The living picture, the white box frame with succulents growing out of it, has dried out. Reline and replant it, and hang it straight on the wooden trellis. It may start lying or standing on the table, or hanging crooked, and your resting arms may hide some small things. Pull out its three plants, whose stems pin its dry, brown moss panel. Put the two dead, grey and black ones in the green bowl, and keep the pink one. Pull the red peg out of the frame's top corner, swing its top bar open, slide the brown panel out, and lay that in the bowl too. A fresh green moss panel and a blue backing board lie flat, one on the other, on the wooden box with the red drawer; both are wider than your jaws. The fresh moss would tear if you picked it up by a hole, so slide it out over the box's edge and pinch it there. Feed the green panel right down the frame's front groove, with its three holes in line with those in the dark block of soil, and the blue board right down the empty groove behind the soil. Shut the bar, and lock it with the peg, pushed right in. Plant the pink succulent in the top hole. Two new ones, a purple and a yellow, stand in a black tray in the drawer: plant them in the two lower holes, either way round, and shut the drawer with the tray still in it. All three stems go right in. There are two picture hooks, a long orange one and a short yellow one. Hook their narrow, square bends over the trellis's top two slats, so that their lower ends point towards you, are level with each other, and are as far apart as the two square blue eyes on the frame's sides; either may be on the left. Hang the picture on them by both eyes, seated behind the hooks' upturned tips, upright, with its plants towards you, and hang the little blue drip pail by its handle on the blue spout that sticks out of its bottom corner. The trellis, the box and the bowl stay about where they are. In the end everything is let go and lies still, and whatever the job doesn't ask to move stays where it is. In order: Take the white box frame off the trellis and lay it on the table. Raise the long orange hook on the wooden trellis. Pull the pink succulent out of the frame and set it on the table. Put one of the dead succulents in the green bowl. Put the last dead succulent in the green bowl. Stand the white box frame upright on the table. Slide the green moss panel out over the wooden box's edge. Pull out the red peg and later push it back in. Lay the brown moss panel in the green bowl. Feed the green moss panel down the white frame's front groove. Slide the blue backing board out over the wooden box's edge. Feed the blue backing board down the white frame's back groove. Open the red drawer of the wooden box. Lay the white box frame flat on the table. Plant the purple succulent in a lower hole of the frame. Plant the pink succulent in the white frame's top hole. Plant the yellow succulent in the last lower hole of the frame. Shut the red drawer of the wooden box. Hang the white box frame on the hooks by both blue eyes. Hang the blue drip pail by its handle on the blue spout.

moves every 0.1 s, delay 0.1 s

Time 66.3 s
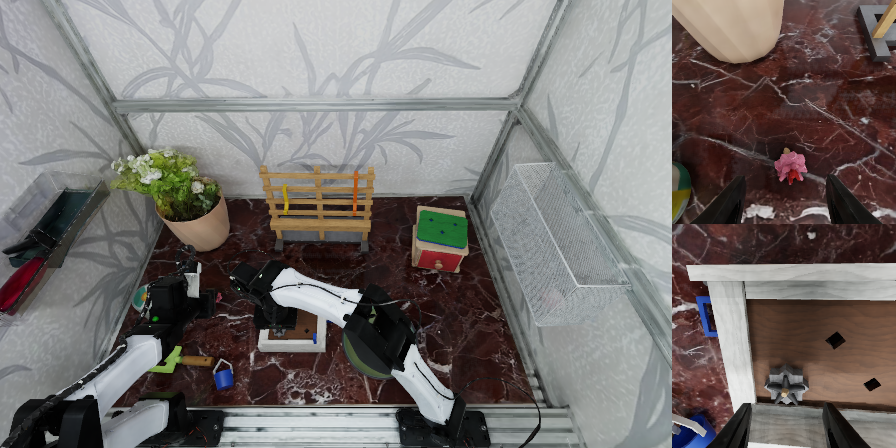C550 R458709336493600504600507500048 L405704359499565576600501500056

R498513499
R498511499
R499512499
R500514499
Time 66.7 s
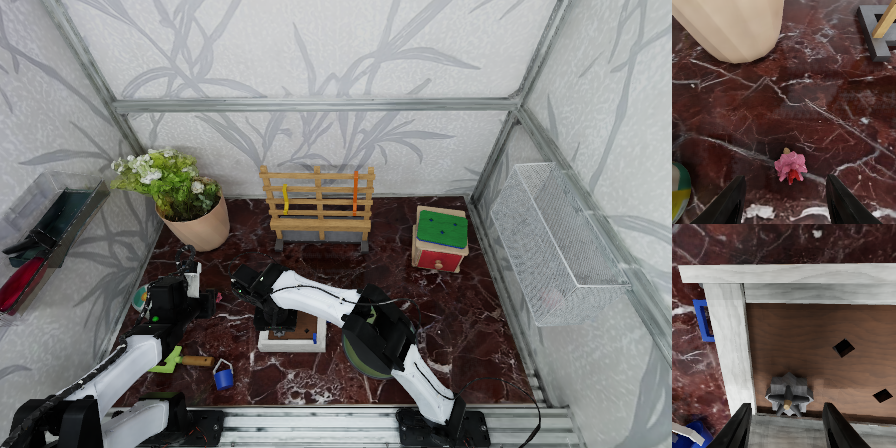C550 R457710337491600505600509500048 L405704359499565576600501500056

R501515498
R501513498
R501511498
R501510498
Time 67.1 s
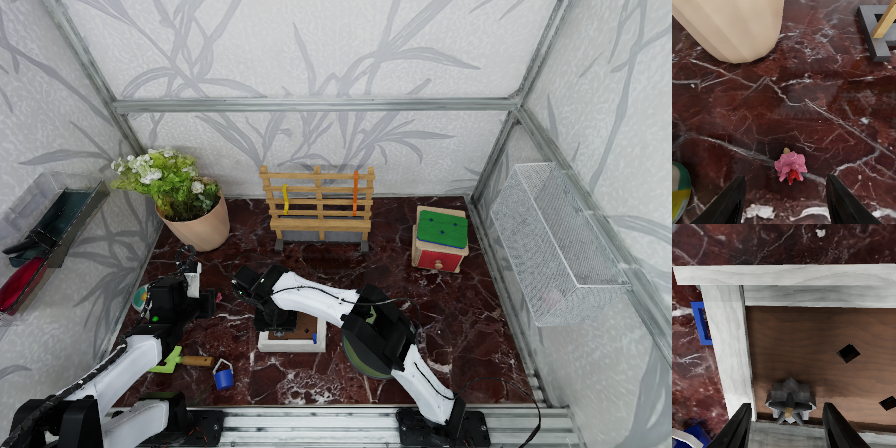C550 R457712337491599505600509500048 L405704359499565576600501500056

R502510498
R502510498
R502510498
R502509498
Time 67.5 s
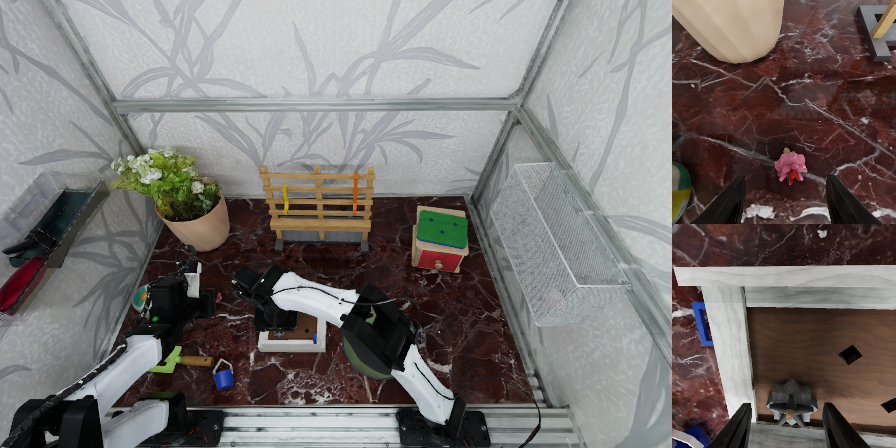C550 R457712337491599505600509500048 L405704359499565576600501500056

R501507498
R500503499
hold
hold
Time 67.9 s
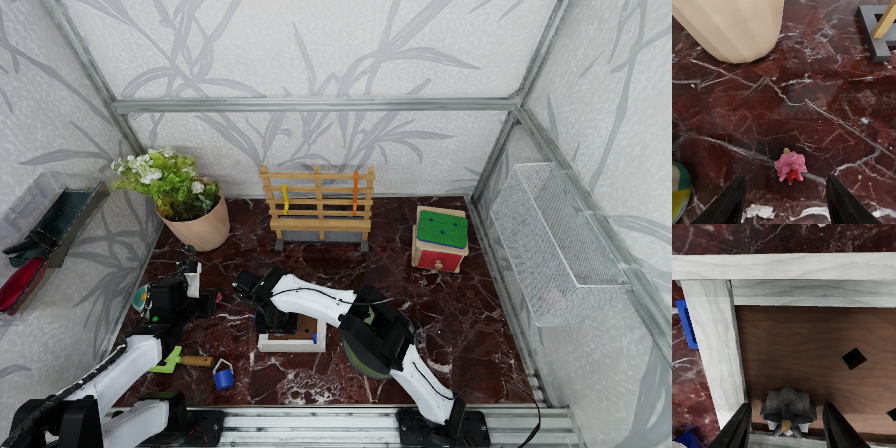C550 R458714336492600504600508501048 L405704359499565576600501500056

hold
hold
R501499500500501500460
R500499500500501500460
R500499500500500501464
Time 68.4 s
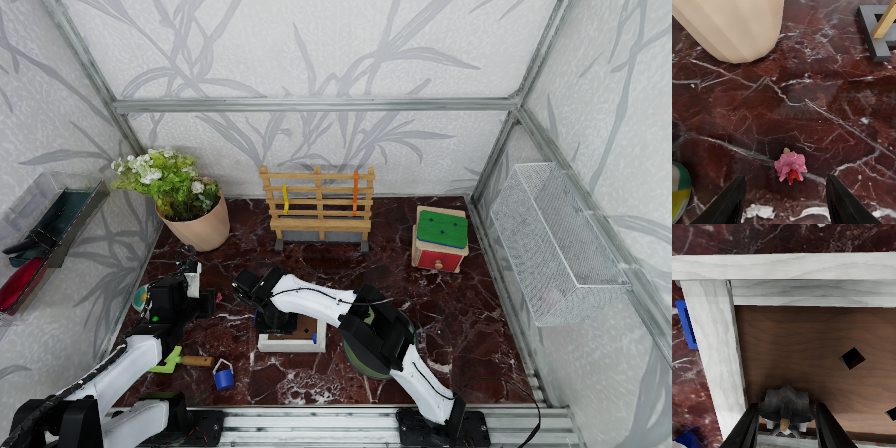C550 R458714336492600504600508500037 L405704359499565576600501500056

R500499500500500501464
R500499500500500501464
hold
hold
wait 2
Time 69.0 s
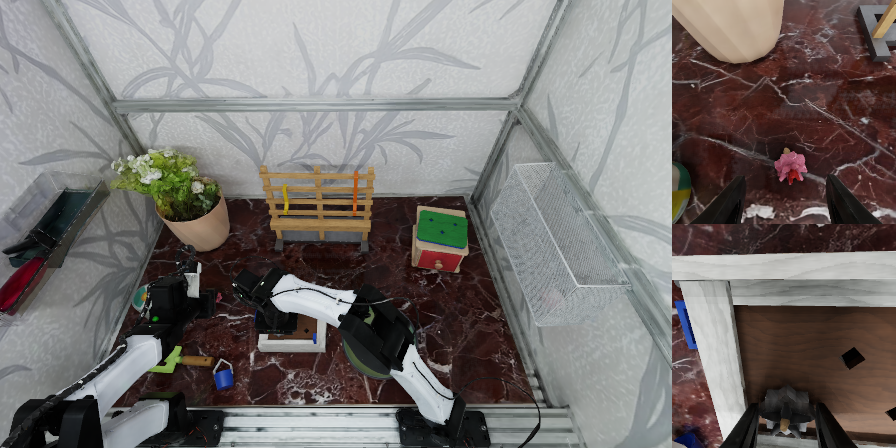C550 R458714336492600504600508500037 L405704359499565576600501500056

R500493500 L505499500498503501474
R500487500501500502490 L511497500497507502474
R502476502 L519494500494512505486
R503466503500501500490 L527490501492518508500
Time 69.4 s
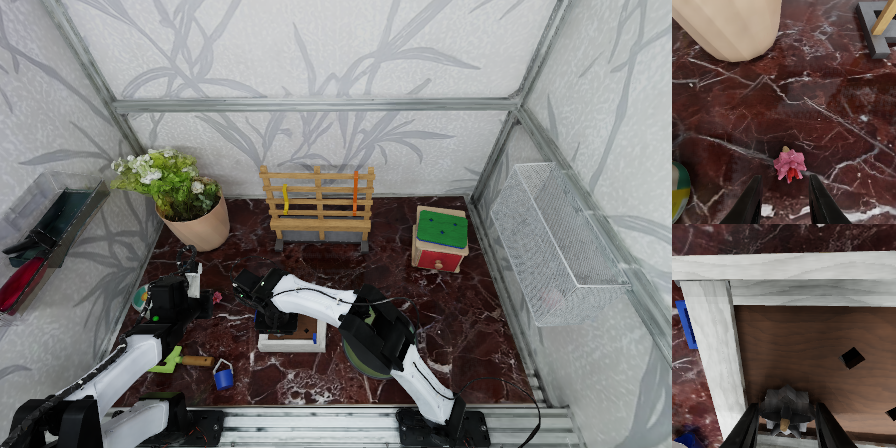C550 R458714336491600504600509500037 L406704359501566575600502496031

R516458506501501499490 L529491500490519509500
R526452509503500500490 L526496497489518509500
R536455509504500499490 L522502493488517509500
R544458511504500499490 L520504492488516508500
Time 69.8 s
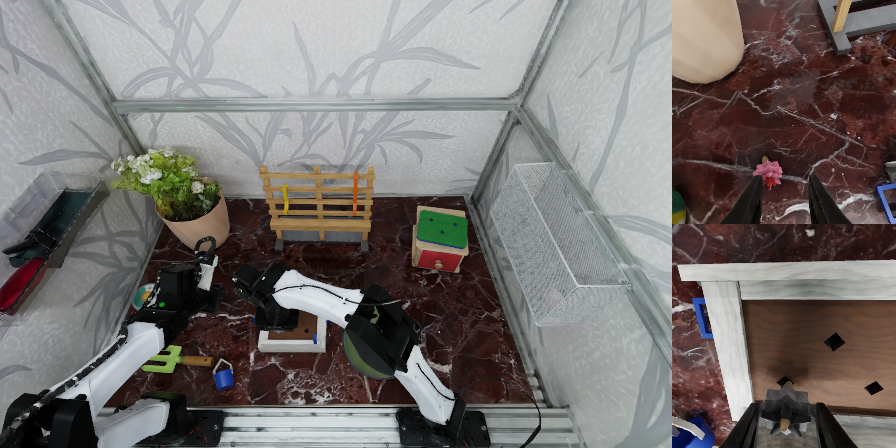C550 R462706336491600504600509499037 L415699360509571570597510478031

R546463511505500498490 L521503493489516508500
R547467510506499497490 L522501494489516508500
R535474508505498497490 L516501494491512506500
R535476507506498498490 L515501494491512506500
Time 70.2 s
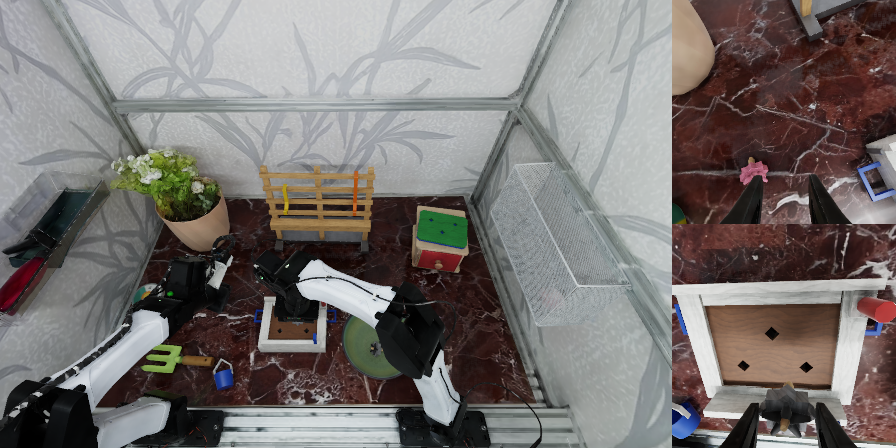C550 R475698339493599507600508498037 L421698360513577562592515463031

R539478506506498498490 L516502494491513506500
R548478505506498497490 L520501494490515507500
R535478508506499498490 L516501495492512505500
R535481506507498499490 L515501494492512505500
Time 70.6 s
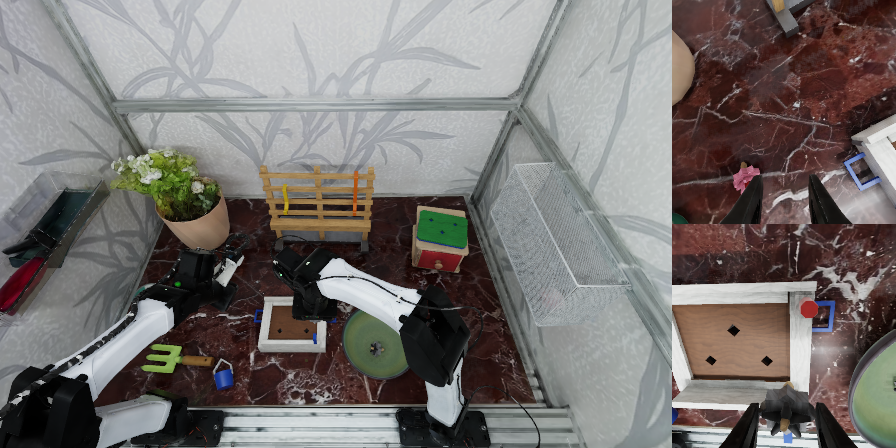C550 R486694339494599509600506498037 L426697359515581556586518451031

R539487502506498498490 L516502493491513506500
R548491499506498496490 L521501494490515507500
R535487504507499498490 L516502495492512505500
R532490504508499499490 L515503493492512506500
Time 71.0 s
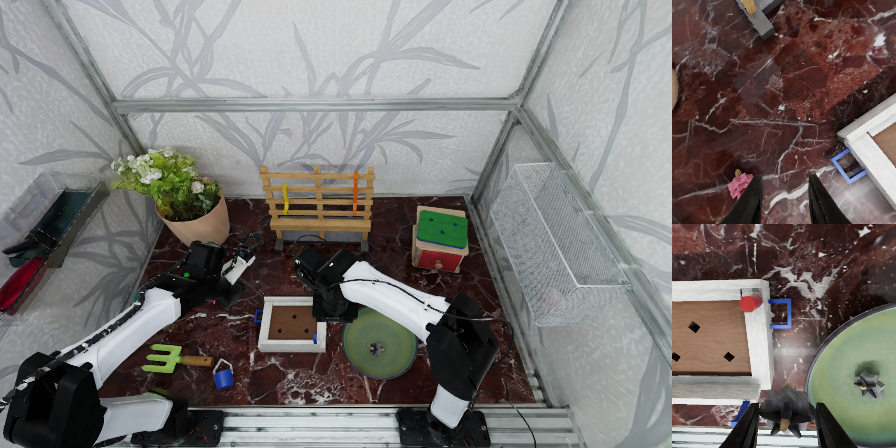C550 R498694337497599510600503498037 L430696360517585551579519441031

R534496502507498498490 L515504492491512506500
R543501499507499497490 L520503493490514507500
R532496502507499498490 L514502495492511506500
R528500502508498499490 L514503493491512506500
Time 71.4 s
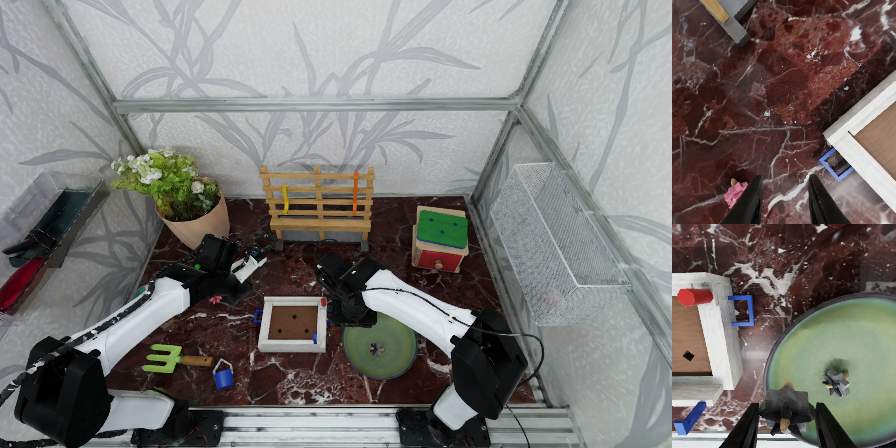C550 R509697334500599512600501498037 L435696360518588544570520432031

R528505502508498499490 L515505492490513507500
R534512499507499497490 L518505493490515508500
R528518501506499498490 L523506492488518509500
R518524505507498499490 L525507490487520511500
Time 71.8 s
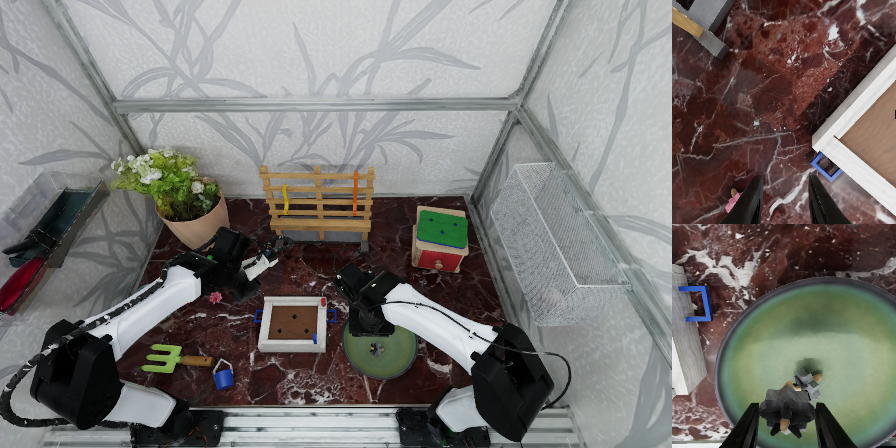C550 R520704330502599514600499498037 L442696360517592535558519420031

R509524509506498500490 L527508490486522512500
R502519511506499500490 L526509488485523513500
R497510515507499501490 L524510487485523513500
R497507514506499501490 L523511487484523514500
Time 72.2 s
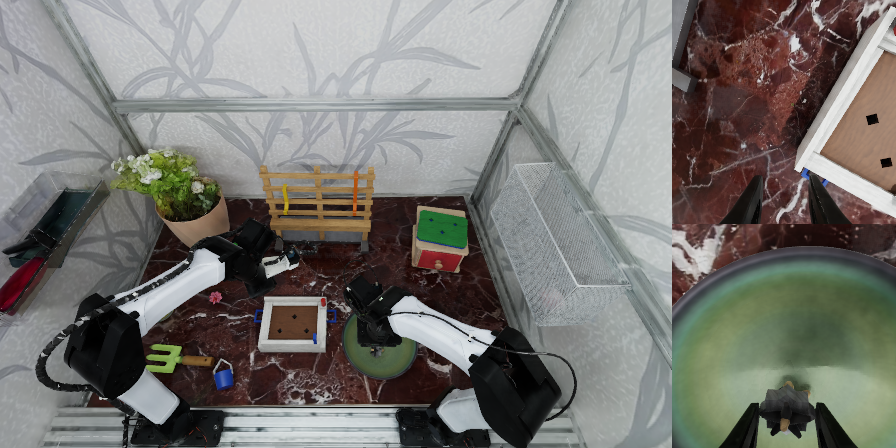C550 R521712330501599516600499499037 L452696361515596524539517409031

R499504511505499500490 L521512486485522514500
R501502508503499499490 L517512485485520513500
R501498508503500499490 L510511484487516512500
R502497506 L505509485488514511500
